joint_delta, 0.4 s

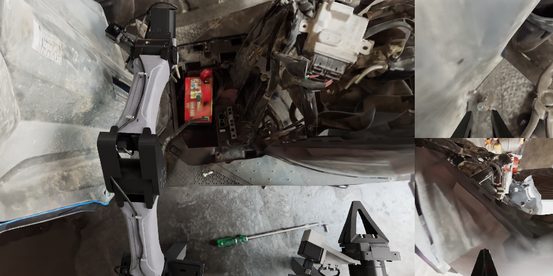R joints 13 6 18 -23 8 -84, 221 -174 215, 97 10 -20, 21 -7 98, 0. L joints 4 144 122 -46 -40 -55, 550 354 47, 24 66 -71, 92 -39 -6, 23. Camera 229 69 785, 17 8 -98, 11 -99 -6

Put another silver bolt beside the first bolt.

L510532517501500500501
